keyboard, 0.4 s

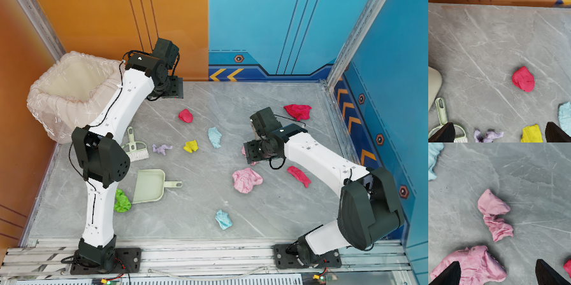R 166 749 431, -7 93 37, 98 -1 21, 71. L -157 646 608, -6 87 50, 100 3 7, 83. Camera 851, 2 85 53, 100 -2 0

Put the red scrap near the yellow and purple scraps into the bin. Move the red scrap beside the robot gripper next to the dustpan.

R> d53 f3 s18 q2 L> d15 f37 w8 k2 l1 x1
